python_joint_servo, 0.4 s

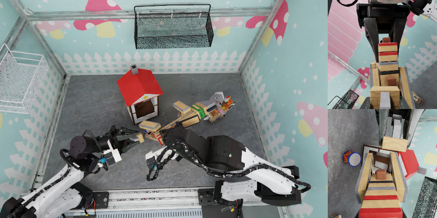R joints 72 71 96 -69 24 -67, 156 -47 364, 59 50 -64, 50 40 77, 31. L joints -32 55 26 52 53 38, 166 47 335, 6 -97 23, -55 -23 -81, 30. Camera -105 -27 986, 51 -3 -86, -3 -100 2
right.servo_j([1.259, 1.232, 1.672, -1.207, 0.425, -1.172])
right.gripper.move(0.031)
left.servo_j([-0.550, 0.957, 0.461, 0.899, 0.923, 0.657])
left.gripper.move(0.030)

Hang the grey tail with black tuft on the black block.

right.servo_j([1.260, 1.222, 1.683, -1.093, 0.409, -1.181])
right.gripper.move(0.000)
left.servo_j([-0.562, 0.942, 0.500, 0.946, 0.911, 0.654])
left.gripper.move(0.000)
